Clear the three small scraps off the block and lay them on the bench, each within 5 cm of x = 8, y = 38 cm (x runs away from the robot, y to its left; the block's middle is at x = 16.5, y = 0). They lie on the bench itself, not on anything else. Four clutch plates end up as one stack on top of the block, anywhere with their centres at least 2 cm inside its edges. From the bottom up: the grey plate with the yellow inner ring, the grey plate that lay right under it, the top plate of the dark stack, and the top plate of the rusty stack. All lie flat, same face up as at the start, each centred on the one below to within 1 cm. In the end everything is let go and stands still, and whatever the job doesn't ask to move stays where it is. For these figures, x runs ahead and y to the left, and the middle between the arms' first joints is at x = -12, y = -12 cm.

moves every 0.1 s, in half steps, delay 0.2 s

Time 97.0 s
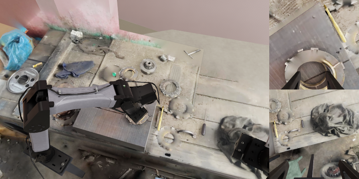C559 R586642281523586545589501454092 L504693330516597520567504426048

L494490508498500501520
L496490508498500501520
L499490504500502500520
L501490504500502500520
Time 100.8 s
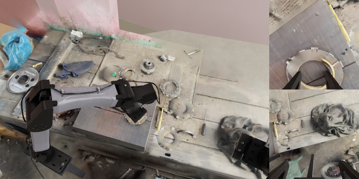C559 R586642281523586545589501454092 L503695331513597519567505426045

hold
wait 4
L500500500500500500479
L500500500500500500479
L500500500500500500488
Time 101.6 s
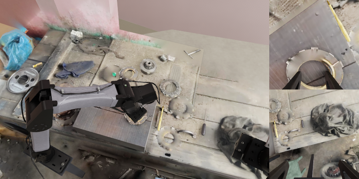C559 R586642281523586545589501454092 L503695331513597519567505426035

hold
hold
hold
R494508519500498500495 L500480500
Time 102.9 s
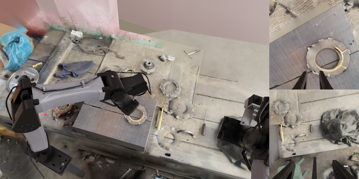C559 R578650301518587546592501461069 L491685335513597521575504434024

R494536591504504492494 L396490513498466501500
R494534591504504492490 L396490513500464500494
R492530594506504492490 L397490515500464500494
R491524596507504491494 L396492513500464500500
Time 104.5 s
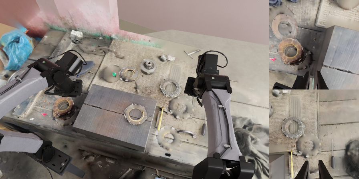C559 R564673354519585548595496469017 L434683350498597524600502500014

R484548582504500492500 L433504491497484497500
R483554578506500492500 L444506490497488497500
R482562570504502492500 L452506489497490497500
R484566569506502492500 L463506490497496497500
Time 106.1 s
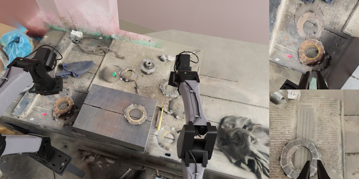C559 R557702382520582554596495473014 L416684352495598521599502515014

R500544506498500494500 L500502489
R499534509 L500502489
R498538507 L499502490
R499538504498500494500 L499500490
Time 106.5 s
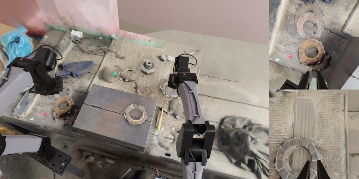C559 R557707382520583553596494473014 L416684352495598521599502515014

R499532504498500494500 L499502490
R499526504498500494500 L500502489
R499526504498500494500 L500502489
R499526504498500494500 L499502490
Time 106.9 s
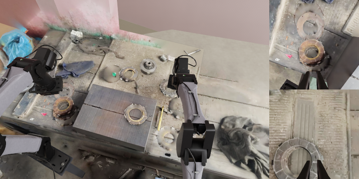C559 R557708382520583552596494473014 L416684352495598520599502515014

R499526504498500494500 L499502490
R499526504498500494500 L500502489
R499524504 L499502490
R499514504 L499502490
R499502504 L499502490
R502492506 L499502490
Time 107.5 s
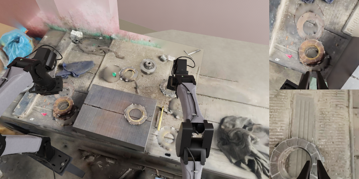C559 R557712381521584551596492473014 L416684352495598520599502515014

R502488506 L499502490
R502488506 L499500492
R502488506 L501498496
R501490504
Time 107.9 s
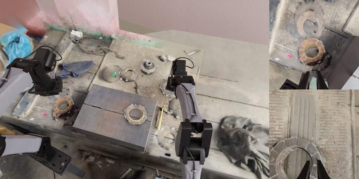C559 R557713382522584551596491473014 L416684351495598520599502515014

R501488504
R501488504
R501490504
R501490504
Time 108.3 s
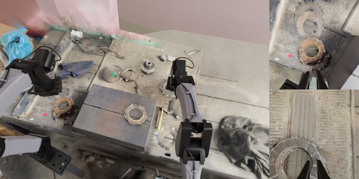C559 R557713382522583551596491474014 L416684351496598521599501515014

R501490504
R501490504
R501490504
R501490504
R501490504
R501490504
R501492502
R501494502
R500494500
R498500501
R496506499
R493510498498500501500
R490514497
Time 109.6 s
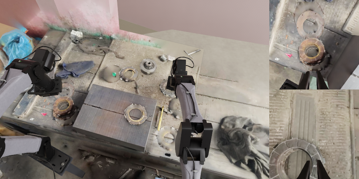C559 R557712382522583552596491473014 L416684351496598521599501515014

R490520495
R492524494494500500500
R495526493494502500500
R497528492494502500500
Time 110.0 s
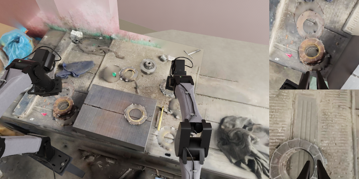C559 R556713383522583552596491474014 L416684351496598521599501515014

R499526490492502501500
R499524490492502503500
R499524490492502503500
R499528485492502501500
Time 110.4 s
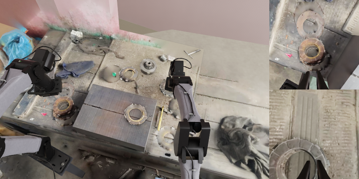C559 R556715383522583551596491474014 L416684351496598521599501515014

R498532484490502501500
R498536482490502501500
R500542481488502502500
R500546481488502502500
R499552479486502503500
R500500500500500500500
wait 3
R509504497
R519504493
R521504493
R522506490
R525504487
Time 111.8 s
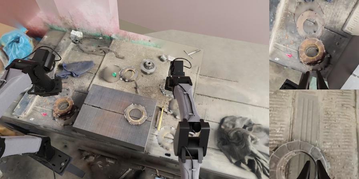C559 R556715384522582553596490475014 L416684351496598521599501515014

R530504483
R531504481495500504500
R534504477493500505500
R535504473491502505500
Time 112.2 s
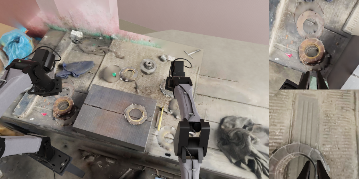C559 R557715385523581554596490475014 L416684351496598521599501515014

R531504472491502505500
R526504472491502505500
R520504472491502505500
R520504472491502505500
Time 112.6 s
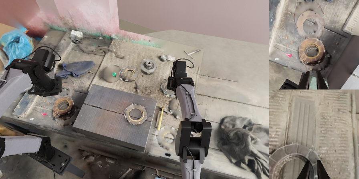C559 R559715385523580555596490475014 L416684351496598521599501515014

R520504472489502506500
R520504472489502506500
R520504472489502506500
R520504472489502506500
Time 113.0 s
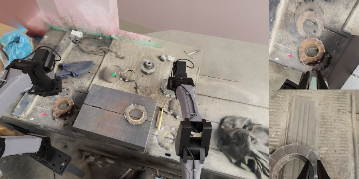C559 R559715385523580555596490475014 L416684351496598521599501515014

R520504472489502506500
R520504472489502506500
R518506473489502506500
R512504475491500503500
R502504480492500503500
R495504485494498500500
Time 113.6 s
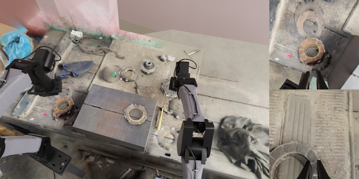C559 R562715384522582554596491474014 L416684351496598521599501515014

R490502489
R490502489
R490502491
R490502491
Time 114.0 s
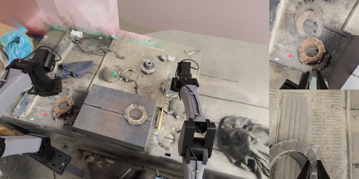C559 R563715383522582553596491474014 L416684351496598521599501515014

R490502491
R490502491496496506514
R492504490498492511514
R494506489498486520516
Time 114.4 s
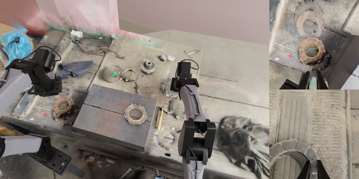C559 R563715383522582553596491474019 L416684351496598521599501515014

R490510491500482525508
R485512495498484520505
R480514496498486513500
R477512495498490507500
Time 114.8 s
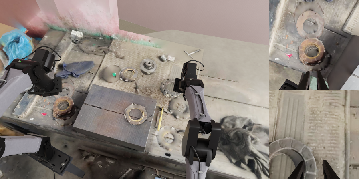C559 R565716382512583554598500478034 L416684351496598521599501515014

R477514495497492503500
R478512497497494503465
R477512495497494503465
R482512496496494501482
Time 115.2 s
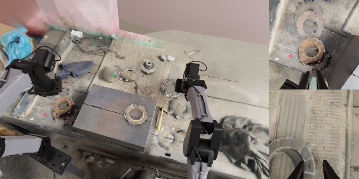C559 R565716382509583554598502480019 L416684351496598521599501515014

R483512495496496501482
R483512495496496501482
R483512495
R483512495
R483512495
R483512495
R483512495
R483512495
R486512496
R490512495
R490512495
R490512495
R490512495
R490512495
R490512495
R490512495
R492490496
R492468496
R490426497500498500490
R489384498504498499490
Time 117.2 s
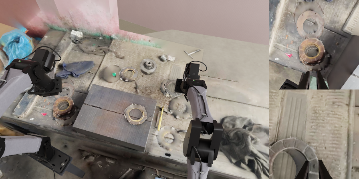C559 R564716381509584554598502480018 L416684351496598521599501515014

R474356492508498499490
R463326492516498498490
R470342500521500499490
R484358516525502500490
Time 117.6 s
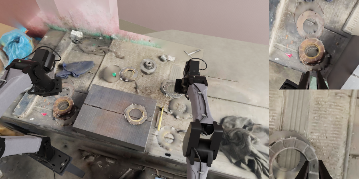C559 R561711375506589545598502483018 L416684351496598521599501515014

R481374507525504500490
R471386491523506498490
R459382480523504500490
R447372482529504498490
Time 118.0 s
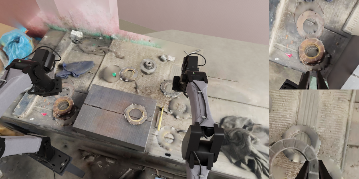C559 R556703371505590543599502485018 L416684351496598521599501515014

R445372488534506499490
R452386491535510498490
R453400493535510498490
R455408492535512498490
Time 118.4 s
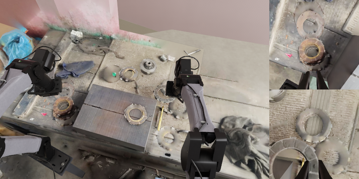C559 R545696360502591542599503489018 L416684351496598521599501515014

R456410494537512498490
R454410495538512499490
R452410496540514501490
R455412499540514501490
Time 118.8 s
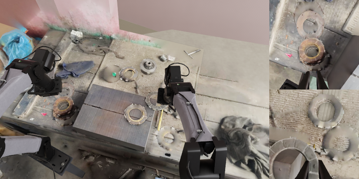C559 R535695350502591541600503491018 L416684351496598521599501515014

R453414498543514502490
R450418496543514502490
R453422498544514504490
R453426499542514504490
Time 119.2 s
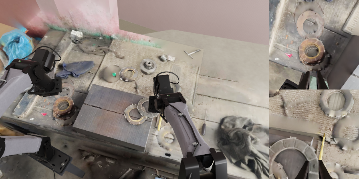C559 R525694340502589545600502492018 L416684351496598521599501515014

R460428506540514505490
R466430512538514506490
R472432518536514506490
R478438522534516505490
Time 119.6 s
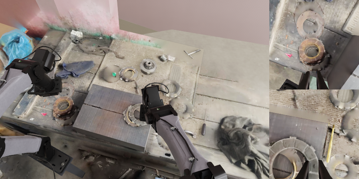C559 R517694333501587549600503493018 L416684351496598521599501515014

R483442525530514507490
R486444528527514505490
R488448527525512506490
R490450525523512505490
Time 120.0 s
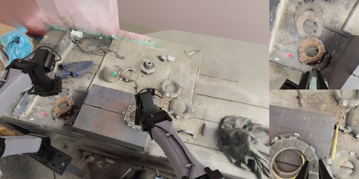C559 R514694331502586551600503492018 L416684351496598521599501515014

R492456526520510504490
R494462525516510503490
R497464527516510503490
R499464528516510503490
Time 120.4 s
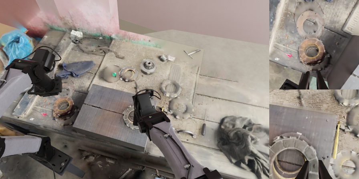C559 R513694330502585552600503491018 L416684351496598521599501515014

R499464528516510503490
R499464528516510503490
R499464528516510503490
R499464528516510503490
R499464528516510503490
R499464528515508501490
R499464528513506502490
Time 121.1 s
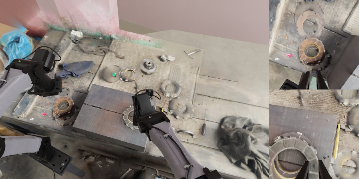C559 R513694330503585552599503490018 L416684351496598521599501515014

R497466527513504502490
R497470522511504502490
R498476520511502502490
R498476518510502503490
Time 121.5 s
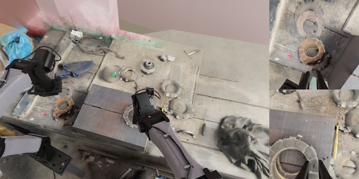C559 R513692331504584554599503488018 L416684351496598521599501515014

R496476518510502503490
R496476518510502503490
R498476518509502501490
R496476518509502501490
R496476518509502501490
R496476518509500501490
R498476518509500501490
R498478520509502501490
R498478518509502501490
R498478518509500501490
R498478518509500501490
R498478518509500501490
R498478518509500501490
R497484516509500501490
R496490514507498502490
R495496510505498502490
R494502508505498502490
R494500513508498504490
R493500517510498505490
R495500515508498506490
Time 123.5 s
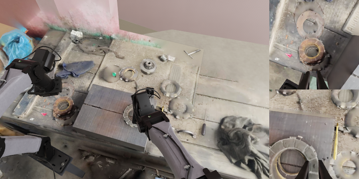C559 R513692332504584555599504487018 L416684351496598521599501515014

R497504510506498504490
R499508504
R499508503
R501510502
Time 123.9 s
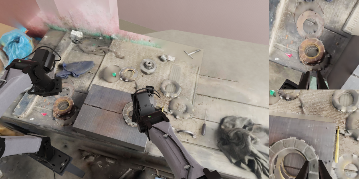C559 R512691334503582557599505487018 L416684351496598521599501515014

R500510500
R500510500
R500510500
R500510500
R500510500
R500508500
R498504501
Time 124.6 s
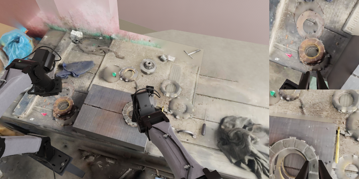C559 R512691334503582558599505487018 L416684351496598521599501515014

R496500501
hold
hold
hold
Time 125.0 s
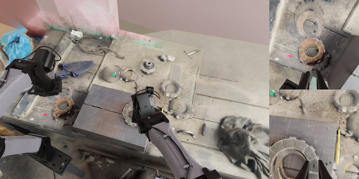C559 R512692334502581558599506488018 L416684351496598521599501515014

hold
hold
hold
R503504501
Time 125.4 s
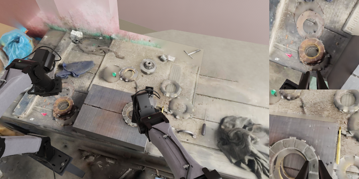C559 R511692334502581558599506488018 L416684351496598521599501515014

R505510502501498502490
R503512503
R503512503
R502504506
R502502506
R501504504
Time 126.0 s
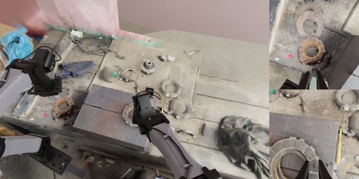C559 R512694334501581558599507490018 L416684351496598521599501515014

R503504503
R503504501
R503504501
R504504501
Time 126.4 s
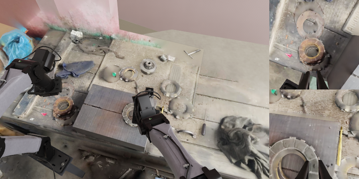C559 R511694334500581559599507490018 L416684351496598521599501515014

R504504501
R504504501
R504504501
R504504501
R504504501
R503504501
R502504499
R502504499
R502504499
hold
R502504499
R502504499
R502504499
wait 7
R499504498500500500527
R499504498500500500527
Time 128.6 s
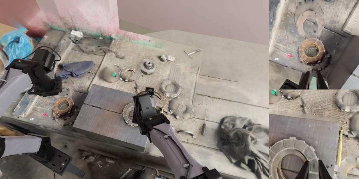C559 R512694334500581559599508490018 L416684351496598521599501515014

R499502498500500500522
hold
R499498503
R499498503
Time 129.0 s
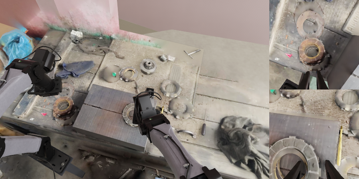C559 R512694334500581558599507489043 L416684351496598521599501515014

R499476503 L500478500
R497452503 L501456502
R511432488498500501500 L497460503
R525412474498500501500 L495474504497500499500
R532410463498502501500 L490498497494500500500
R543416447494502500510 L494530496489502500500
R548428437490502501510 L497558499489502500500
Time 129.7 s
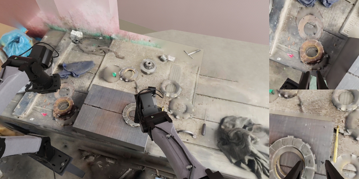C559 R516690331502583555599506488043 L415680352496598522599500516014

R553444428485504501505 L499586498485502501500
R557456421483504500515 L499594503487502500500
R557468414481502500515 L500586513493502498500
R557478408478502499508 L502578518497502497500
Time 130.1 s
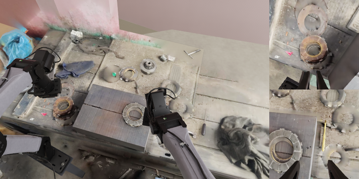C559 R524682324504586551599505484059 L414690349496599512599502516014

R557488404477502500515 L502568518
R556492404477502500515 L504562518
R556492404477500500508 L503556516
R554490405477500500511 L501546515
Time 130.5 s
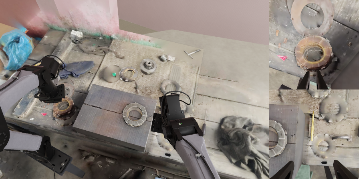C559 R535681314506590543598503479081 L414701349496600509599502517014

R549490409477500500511 L502538512
R539492417479498501506 L502530512
R523494433484496502500 L501522508
R517494439484496502500 L500518506
